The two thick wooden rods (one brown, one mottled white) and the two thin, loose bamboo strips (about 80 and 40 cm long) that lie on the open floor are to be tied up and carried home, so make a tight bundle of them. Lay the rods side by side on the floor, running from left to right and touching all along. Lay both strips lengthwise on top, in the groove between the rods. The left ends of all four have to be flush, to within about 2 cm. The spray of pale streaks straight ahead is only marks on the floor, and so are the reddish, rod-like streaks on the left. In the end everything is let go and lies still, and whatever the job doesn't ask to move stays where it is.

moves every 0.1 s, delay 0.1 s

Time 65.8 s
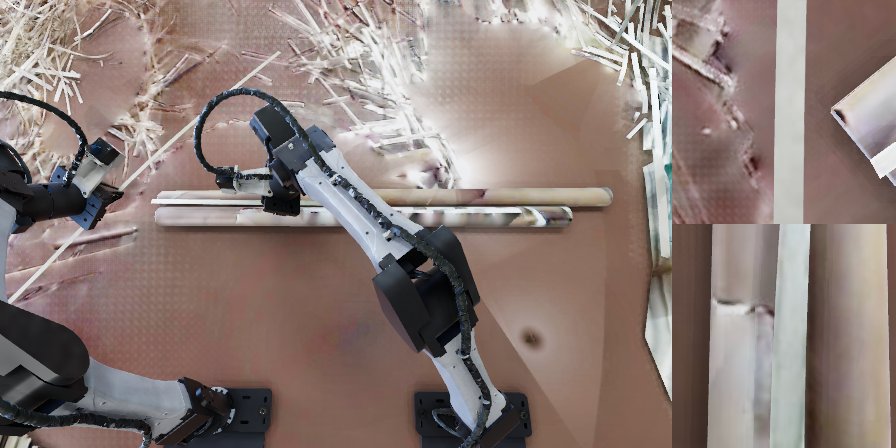C573 R461663313451587497499503600010 L391652313517588545578516440008

L500502500
L500502499
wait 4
R500500500500500500518
R500500500500500500518
R500500500500500500512
hold
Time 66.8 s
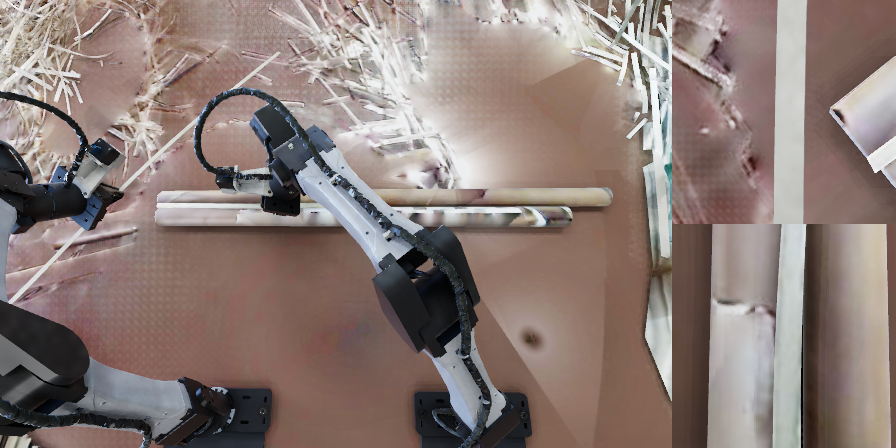C573 R461663313451587497499503600026 L391652313517588545578516440008

hold
hold
R502496501
R504491501
R509482500 L504501500499502499500
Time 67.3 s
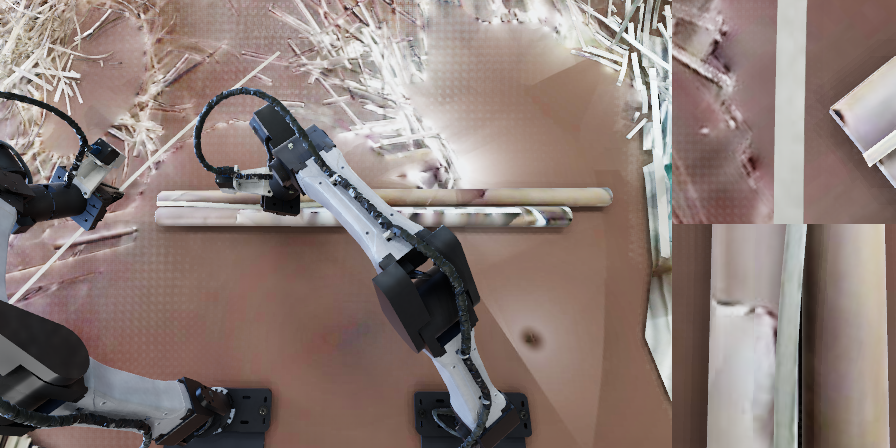C573 R461663313451587498499502600027 L391652313517588545578516440008

R515475499 L509501500499503499500
R525472498500502500500 L522501500499506499500
R533468498501503500500 L533501501499509500500
R540468496501505501500 L542499500500512500500
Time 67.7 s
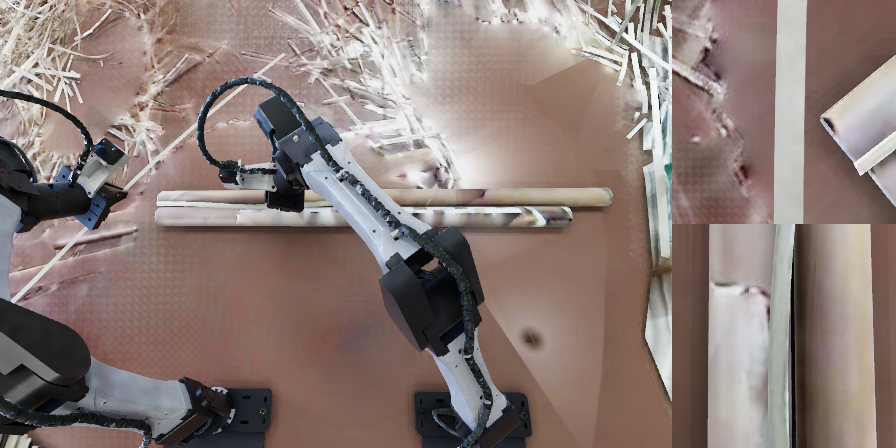C573 R465659314452588498501503600027 L394653314519588543577514438008

R544474495501506501500 L543492501502512501500
R545483494500506500500 L542489501503512502500
R544487496500506500500 L542489501503513502500
R542487497501506501500 L542491502503513502500
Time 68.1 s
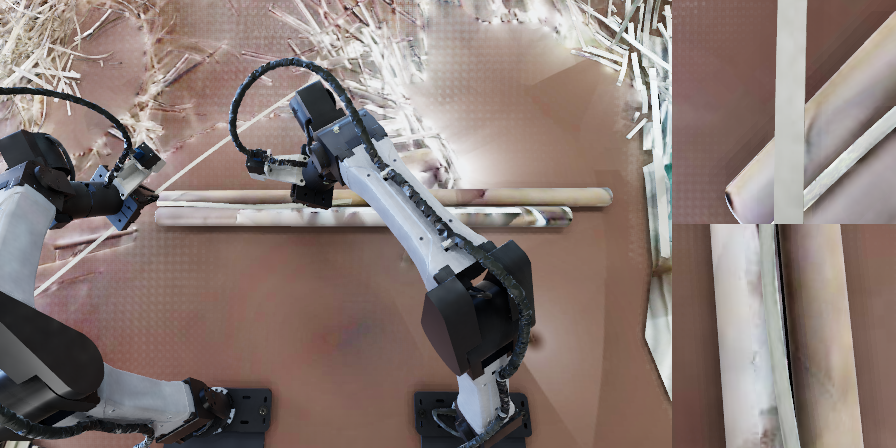C573 R479652313452588502510503599027 L409654313525589539569512428008

R542485497502506501500 L542493502503513501500
R542484497502506502500 L542493501503513501500
R541483497502506502500 L542493501503512501500
R542485496502506502500 L543492501503512501500
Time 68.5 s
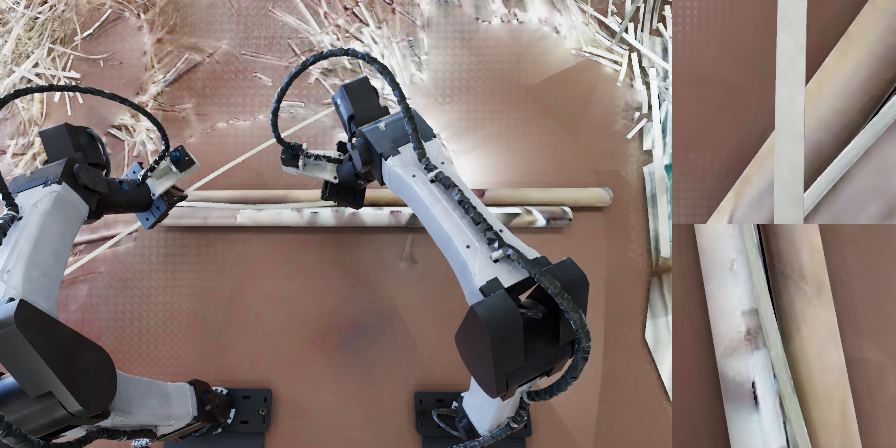C573 R493648314453588506519503598027 L423654313530589535559512420008

R541486494501506501500 L543492501503512501500
R541487493501505501500 L542492501503512501500
R540486493500505501500 L541493501503511501500
R541488490499505501500 L540494501503511501500
